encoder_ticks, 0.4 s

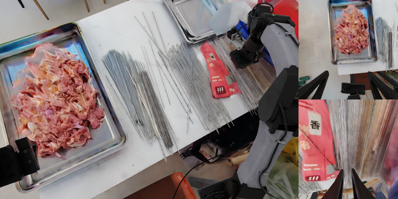R joints -26 130 112 -67 7 -31, 403 -447 52, 0 -12 -99, 7 -99 12, 20. L joints 13 77 98 -84 6 10, 276 278 306, 46 1 -89, 2 -100 0, 92. Camera 154 12 751, 31 -11 -94, -32 -95 1
1749,3533,3317,1284,2124,1700,20,2194,2923,3164,1095,2114,2165,92

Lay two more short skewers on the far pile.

1822,3390,3234,1231,2094,1795,19,2194,2923,3164,1095,2114,2165,92
